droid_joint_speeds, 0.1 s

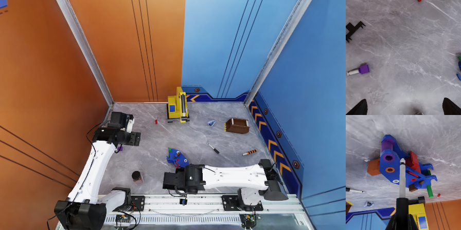R joints 86 94 79 -69 31 -89, 112 -2 154, 53 3 -85, 11 99 10, 14. L joints -5 67 70 -64 2 3, 267 276 218, 47 -7 -88, -14 -99 0, 86. Camera -128 55 874, 65 0 -76, 0 -100 0

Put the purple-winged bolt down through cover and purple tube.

[-0.01, -0.01, 0.00, 0.03, -0.01, -0.01, 1.00, 0.00, 0.00, 0.00, 0.00, 0.00, 0.00, 0.09]
